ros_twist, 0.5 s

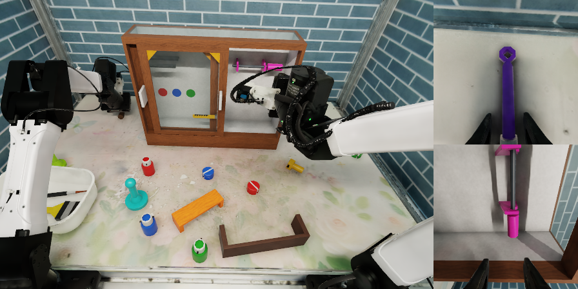R 415 -181 253, 100 -4 -5, 5 -3 100, 38. L 633 353 14, 63 6 -77, 11 -99 0, 38. Camera -118 -12 522, 74 -2 -68, 1 -100 3

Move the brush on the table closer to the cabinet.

right_twist: {linear: {x: 0.005, y: -0.008, z: 0.009}, angular: {x: -0.05, y: -0.03, z: 0.01}}
right_gripper: {position: 0.038}
left_twist: {linear: {x: 0.000, y: 0.000, z: 0.000}, angular: {x: 0.00, y: 0.00, z: 0.00}}
left_gripper: {position: 0.032}
